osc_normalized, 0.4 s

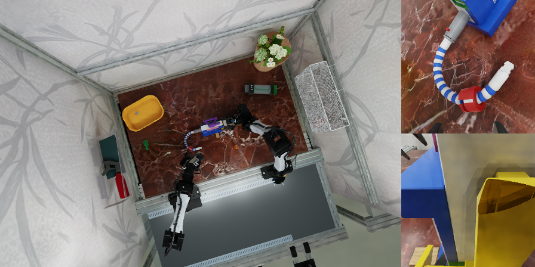R 367 -26 52, 0 97 -24, 100 0 0, 41. L 240 192 93, 67 -26 -70, -68 -58 -44, 44. Camera 285 116 1378, 5 -1 -100, -27 -96 0

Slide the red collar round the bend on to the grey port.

[0.000, 0.000, 0.000, 0.000, 0.000, 0.000, 0.37, 0.002, -0.019, -0.012, -0.236, 0.009, 0.377, 0.06]
